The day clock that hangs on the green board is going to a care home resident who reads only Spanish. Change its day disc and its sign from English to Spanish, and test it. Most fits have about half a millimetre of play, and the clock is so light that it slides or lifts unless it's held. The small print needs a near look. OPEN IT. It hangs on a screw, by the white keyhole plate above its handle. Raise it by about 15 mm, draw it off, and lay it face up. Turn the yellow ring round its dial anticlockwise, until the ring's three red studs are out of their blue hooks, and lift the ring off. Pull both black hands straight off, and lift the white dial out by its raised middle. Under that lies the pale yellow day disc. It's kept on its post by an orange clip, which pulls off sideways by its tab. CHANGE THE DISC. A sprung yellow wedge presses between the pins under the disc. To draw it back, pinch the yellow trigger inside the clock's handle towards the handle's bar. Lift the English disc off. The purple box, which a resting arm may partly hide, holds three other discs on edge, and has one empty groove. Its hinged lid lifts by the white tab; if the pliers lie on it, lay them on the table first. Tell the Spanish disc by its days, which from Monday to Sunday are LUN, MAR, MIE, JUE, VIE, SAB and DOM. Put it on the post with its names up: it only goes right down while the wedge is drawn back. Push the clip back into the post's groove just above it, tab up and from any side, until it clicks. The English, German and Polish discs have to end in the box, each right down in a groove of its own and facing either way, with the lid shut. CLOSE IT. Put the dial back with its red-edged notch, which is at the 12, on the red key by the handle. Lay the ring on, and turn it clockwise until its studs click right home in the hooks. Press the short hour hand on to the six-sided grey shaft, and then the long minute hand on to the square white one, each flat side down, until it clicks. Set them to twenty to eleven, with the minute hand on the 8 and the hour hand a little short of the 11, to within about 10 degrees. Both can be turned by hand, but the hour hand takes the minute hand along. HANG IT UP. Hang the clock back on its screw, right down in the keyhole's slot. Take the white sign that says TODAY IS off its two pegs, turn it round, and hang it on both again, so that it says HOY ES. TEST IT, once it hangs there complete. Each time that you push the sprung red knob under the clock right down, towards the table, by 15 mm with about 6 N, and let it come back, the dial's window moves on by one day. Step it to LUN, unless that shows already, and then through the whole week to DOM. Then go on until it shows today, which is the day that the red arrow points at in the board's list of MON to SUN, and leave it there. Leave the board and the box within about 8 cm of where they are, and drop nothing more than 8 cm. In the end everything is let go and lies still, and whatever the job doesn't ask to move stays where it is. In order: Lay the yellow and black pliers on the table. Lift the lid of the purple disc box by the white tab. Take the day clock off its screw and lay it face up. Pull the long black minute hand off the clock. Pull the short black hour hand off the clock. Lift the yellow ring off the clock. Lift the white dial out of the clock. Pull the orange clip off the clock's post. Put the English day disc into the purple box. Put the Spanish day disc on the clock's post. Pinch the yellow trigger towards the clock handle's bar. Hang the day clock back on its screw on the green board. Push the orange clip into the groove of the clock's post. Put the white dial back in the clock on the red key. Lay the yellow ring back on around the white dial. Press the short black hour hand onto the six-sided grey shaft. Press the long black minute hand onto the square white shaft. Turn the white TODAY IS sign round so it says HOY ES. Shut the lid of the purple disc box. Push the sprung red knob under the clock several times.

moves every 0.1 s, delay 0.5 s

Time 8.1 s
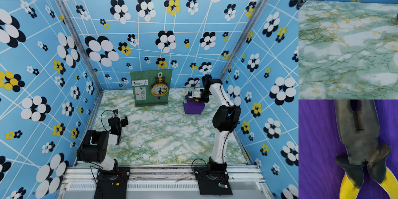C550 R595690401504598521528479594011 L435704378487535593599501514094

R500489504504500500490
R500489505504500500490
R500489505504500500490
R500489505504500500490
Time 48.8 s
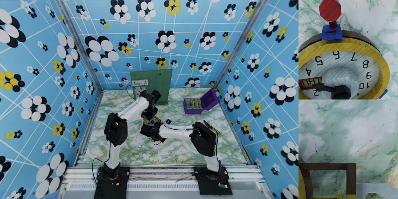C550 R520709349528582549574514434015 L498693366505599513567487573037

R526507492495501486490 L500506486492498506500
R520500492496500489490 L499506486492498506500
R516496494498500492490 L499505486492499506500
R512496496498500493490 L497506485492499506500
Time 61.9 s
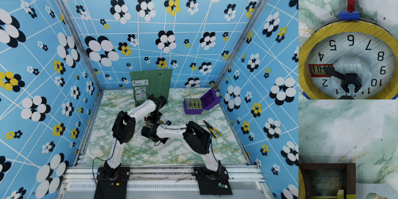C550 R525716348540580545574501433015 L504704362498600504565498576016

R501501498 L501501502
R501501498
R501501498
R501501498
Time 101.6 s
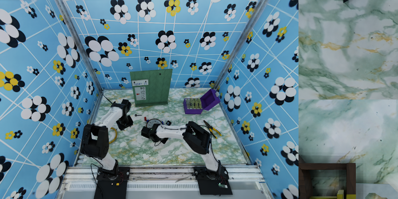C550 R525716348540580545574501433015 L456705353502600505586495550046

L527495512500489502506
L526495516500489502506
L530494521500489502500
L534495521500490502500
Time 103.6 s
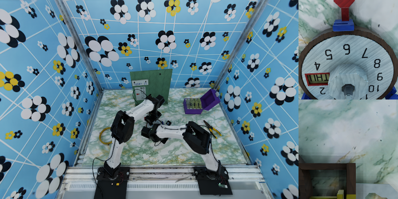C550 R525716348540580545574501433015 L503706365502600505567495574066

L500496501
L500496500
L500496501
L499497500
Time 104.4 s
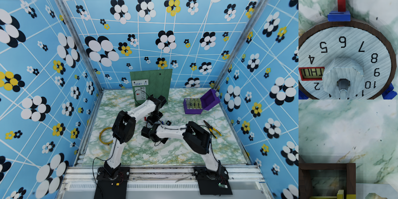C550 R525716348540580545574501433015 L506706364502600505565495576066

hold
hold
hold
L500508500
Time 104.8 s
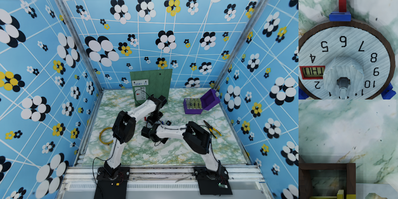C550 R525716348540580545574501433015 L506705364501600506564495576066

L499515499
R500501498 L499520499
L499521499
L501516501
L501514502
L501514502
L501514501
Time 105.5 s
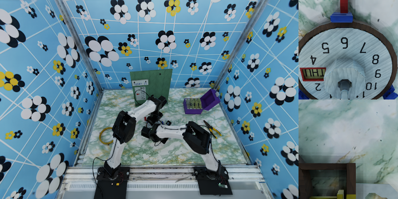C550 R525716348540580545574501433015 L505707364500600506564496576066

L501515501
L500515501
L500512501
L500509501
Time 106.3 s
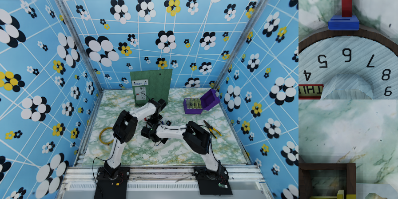C550 R525716348540580545574501433015 L505713363500600506564496576066

hold
hold
hold
L499500500499500500460
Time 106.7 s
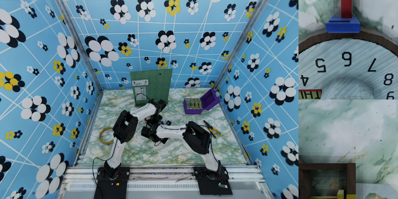C550 R525716348540580545574501433015 L505715363500600506564496576066

L499500500499500500460
L499500500499500500460
L500500499499500500460
R500501498 L500500499499500500460
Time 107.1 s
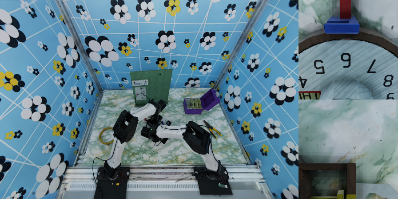C550 R525716348540580545574501433015 L505715363500600506564495576066

L500500499499500500460
L500494499
L500487499
R500501498 L500482499
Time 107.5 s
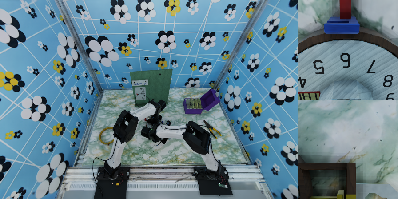C550 R525716348540580545574501433015 L505715363500600506564495576046

R500501498 L500476499
L501474499
L501473499
R500501498 L501472499
R500501498 L500471499
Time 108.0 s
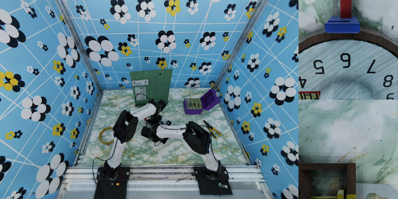C550 R525716348540580545574501433015 L505715363500600506564496576046

R500501498 L500475499
L500480499
L501485499
R500501498 L502485500502500498490
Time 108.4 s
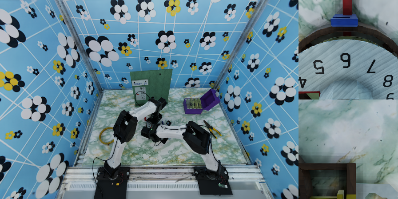C550 R525716348540580545574501433015 L505710363499600504564497576046

R500501498 L502485502503500498490
R500501498 L503485502503500497490
R500501498 L502487502503500497490
R500501498 L501488501502500498490
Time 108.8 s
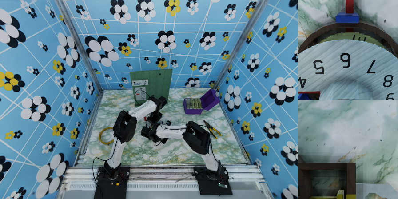C550 R525716348540580545574501433015 L505707363498600503564499576046

R500501498 L501490501
R500501498 L501494501
R500501498
hold
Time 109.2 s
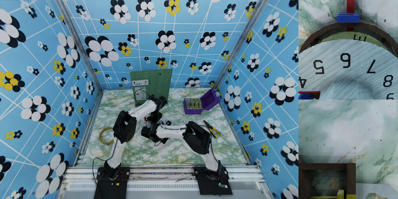C550 R525716348540580545574501433015 L505706363498600503564499576046

R500501498
R500501498 L486501503
R500501498 L471501506500499500490
R500501498 L459501508500498500490
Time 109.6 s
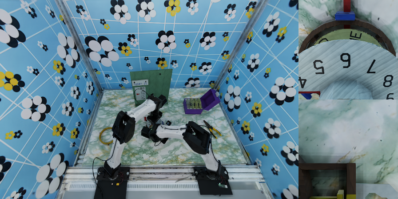C550 R525716348540580545574501433015 L505703363500600505564496576046

R500501498 L453502504
R500501498 L456504498501499500490
R500501498 L459505491
R500501498 L464505488501500500490
R500501498 L467506486
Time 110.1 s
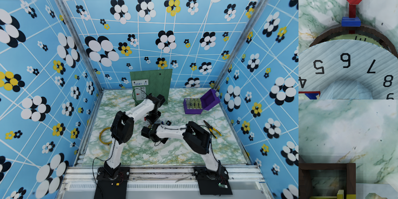C550 R525716348540580545574501433015 L501702364500600505564497577046

R500501498 L468507484
R500501498 L468507483501500500490
R500501498 L465511487
R500501498 L462516491501499500490
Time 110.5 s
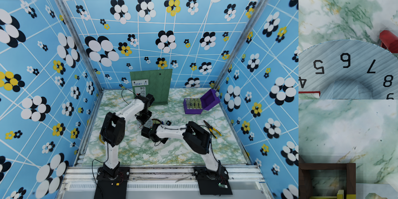C550 R525716348540580545574501433015 L485701362499600504560497580046

R500501498 L463519494
R500501498 L468526496
R500501498 L475529498
R500501498 L480529499501502500490
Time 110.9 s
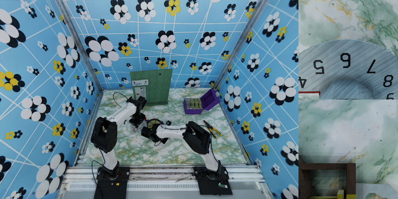C550 R525716348540580545574501433015 L474701356499600505559496581046

R500501498 L484526500
L490519502
R500501498 L494518503
R500501498 L496518503
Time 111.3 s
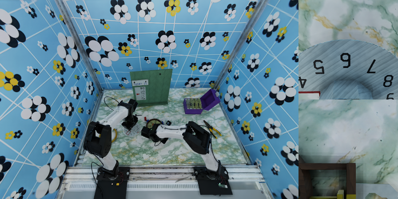C550 R525716348540580545574501433015 L462705353499600505556497583046

R500501498 L496519501
R500501498 L496518500
R500501498 L497517500
R500501498 L498518500
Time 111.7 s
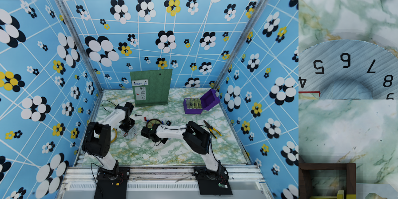C550 R525716348540580545574501433015 L457711352499600504556497583046

R500501498 L498520499
R500501498 L498521498
R500501498 L498519497
R500501498 L497518497497500501490
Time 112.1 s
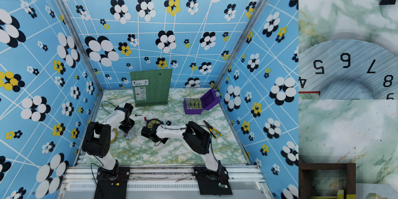C550 R525716348540580545574501433015 L456713352499600507557495582046

R500501498 L497516497497500501490
R500501498 L497515496497500501490
R500501498 L497515495496500501517
R500501498 L497515495496500501517
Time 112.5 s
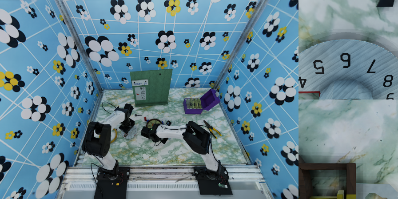C550 R525716348540580545574501433015 L456715353500600508557493582046

R500501498 L498512496497500501516
R500501498 L499507498
R500501498 L500503500
R500501498
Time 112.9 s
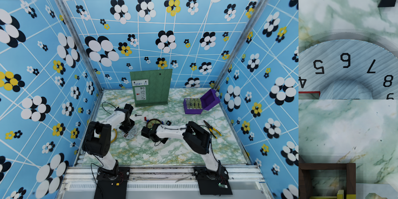C550 R525716348540580545574501433015 L456716353500600508557493582046

R500501498
R500501498
hold
R500501498
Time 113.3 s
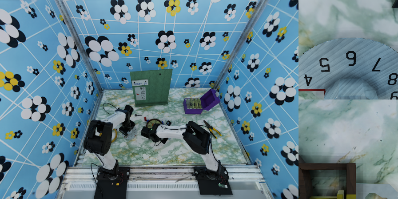C550 R525716348540580545574501433015 L456719352499600506557496582062

R500501498
R500501498
R500501498
R500501498
R500501498 L503480500
R500501498 L508461501
R500501498 L522451507500502500500
R500501498 L536447512
R500501498 L543461509501502500494
R500501498 L542478505498500500494
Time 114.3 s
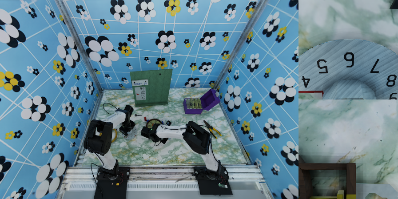C550 R525716348540580545574501433015 L456719352499600506557495582062

R500501498 L535493502496498501500
R500501498 L533496509497497501493
R500501498 L535493517499497500493
R500501498 L538491524501498500500
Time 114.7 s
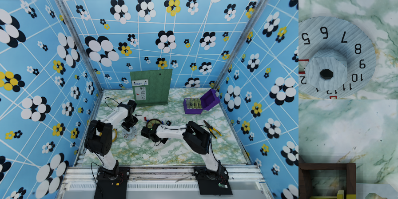C550 R525716348540580545574501433015 L464707356500600508561493579061

R500501498 L529493517
R500501498 L529494510500499500493
R500501498 L529493504499499500493
R500501498 L533492505
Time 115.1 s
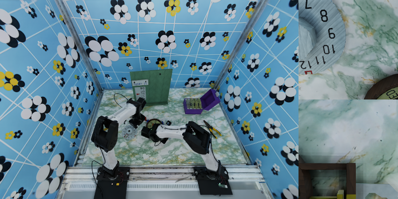C550 R525716348540580545574501433015 L476705359499600505563496577052

R500501498 L528493504
R500501498 L522495500500498500495
R500501498 L517496499500498500495
R500501498 L516496498
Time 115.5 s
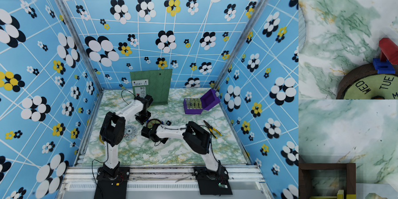C550 R525716348540580545574501433015 L487705365500600506564496577046

R500501498 L515495500
R500501498 L513495500
R500501498 L512495500
R500501498 L511495500
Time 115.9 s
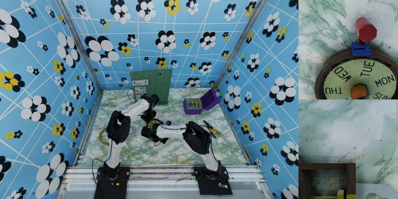C550 R525716348540580545574501433015 L495705366500600506565496576041

R500501498 L512495500500499500500
R500501498 L511495500
R500501498 L507495500
R500501498 L504495499
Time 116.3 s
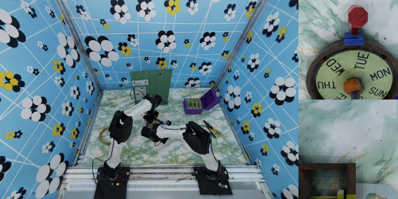C550 R525716348540580545574501433015 L499705365500600506565496575040

R500501498 L503494500
R500501498 L503494500
R500501498 L503494500
R500501498 L503495500
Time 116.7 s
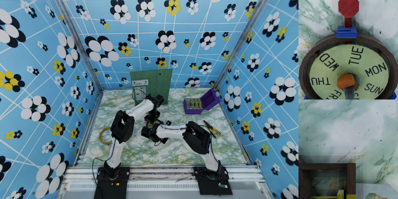C550 R525716348540580545574501433015 L502706365500600505566496575040

R500501498 L502497500
R500501498
R500501498
R500501498
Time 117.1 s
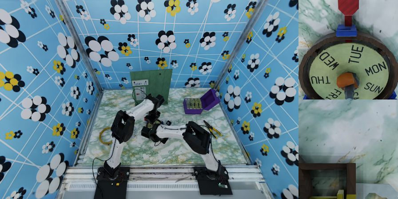C550 R525716348540580545574501433015 L502705365500600505565496576040

R500501498
R500501498
R500501498
R500501498 L500505500500493500500
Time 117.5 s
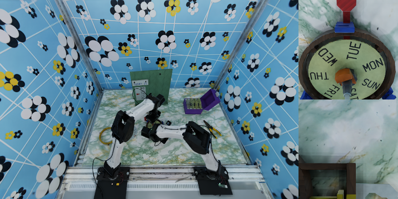C550 R525716348540580545574501433015 L503704365500600505565496576040

R500501498 L499510499500486500500
R500501498 L499515499500481500500
R500501498 L498520498500478500500
R500501498 L499520498500478500500
R500501498 L499519499501479500500
R500501498 L500515500501483499500
R500501498 L500515500501488500500
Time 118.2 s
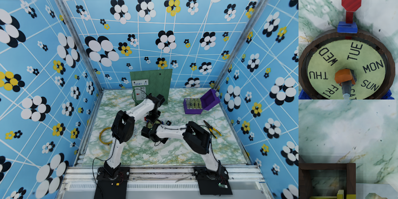C550 R525716348540580545574501433015 L503705365500600505559496581040

R500501498 L500514500501492500500
R500501498 L500514500501495500500
R500501498 L499516499500496500500
R500501498 L498514499
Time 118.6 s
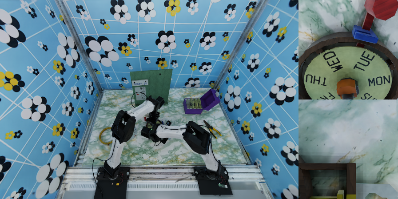C550 R525716348540580545574501433015 L502710364499600504542497591040

R500501498 L498511499
R500501498 L498508499
R500501498 L498506499
R500501498 L498506498
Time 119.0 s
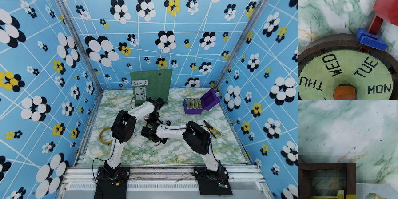C550 R525716348540580545574501433015 L503712365499600505534496594040

R500501498 L498505499
R500501498 L499503500
R500501498
R500501498
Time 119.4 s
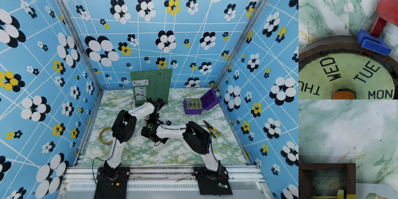C550 R525716348540580545574501433015 L503714365499600505532495594040

R500501498
R500501498
R500501498 L499500499500500501461
R500501498 L499500499500500501461
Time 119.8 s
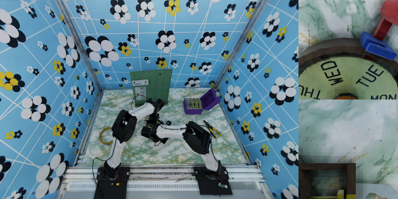C550 R525716348540580545574501433015 L503715364499600505532496595040

R500501498 L499500500500500501483
R500501498 L499500500500500500482
R500501498 L499500500500500500482
R500501498 L494500501500500501490
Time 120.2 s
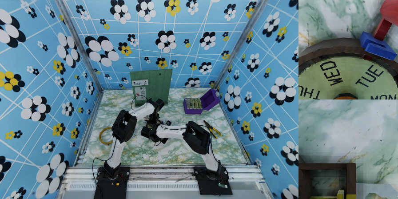C550 R525716348540580545574501433015 L503715365499600505532496595029

R500501498 L489501502500500502490
R500501498 L485501503
R500501498 L483501504500500503490
R500501498 L480501504500500504490
R500501498 L478501505501500504490
R500501498 L476501506501500504490
R500501498 L474501507501500505490
R500501498 L477501506500500504490
R500501498 L481500504500501503490
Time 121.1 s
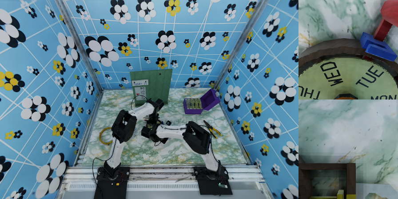C550 R525716348540580545574501433015 L502715365499600505532496595019

R500501498 L487500501
R500501498 L491500500500502502490
R500501498 L491500500
R500501498 L491500500
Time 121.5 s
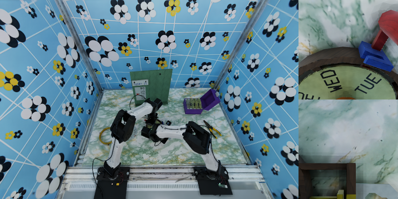C550 R525716348540580545574501433015 L500715366500600505531495595019

R500501498 L491500500
R500501498 L491500500
R500501498 L491500500
R500501498 L491500500
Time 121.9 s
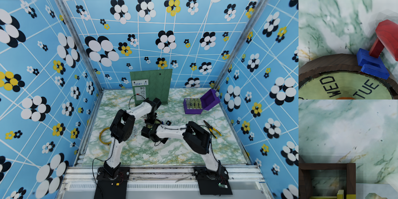C550 R525716348540580545574501433015 L499715366500600505532495595019

R500501498 L491500500
R500501498 L491500500
R500501498 L485486501500503502490
L479473502500505502490
L479471502500505502490
R500501498 L473471504502511500490
L470471506503519498490
L463477507504524498490
L457485506503526499490
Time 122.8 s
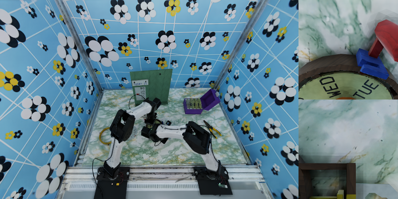C550 R525716348540580545574501433015 L499715366500600505533495594019

L465498504502524499490
L476505506503520498490
L486507508505517497490
L492503509506513496490
